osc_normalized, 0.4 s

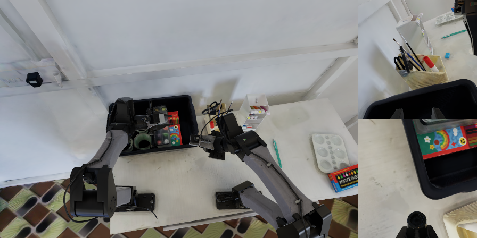R 190 -89 158, 25 44 -86, 97 -17 20, 18. L 287 57 214, 17 -96 -21, -92 -8 -39, 30. Camera -89 15 900, 49 0 -87, -2 -100 -2

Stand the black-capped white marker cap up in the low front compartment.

[0.170, -0.136, 0.078, 0.340, -0.114, -0.280, 1.00, 0.000, 0.000, 0.000, 0.000, 0.000, 0.000, 0.36]
